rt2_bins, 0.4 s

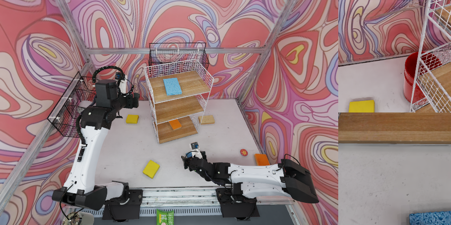R 190 -64 112, 76 33 -56, 35 -93 -8, 91. L 361 243 427, 88 -15 -44, -17 -99 0, 90. Camera -132 57 884, 64 -1 -77, -1 -100 0

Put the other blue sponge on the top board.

0 102 113 128 124 138 135 1 128 128 128 128 128 128 0
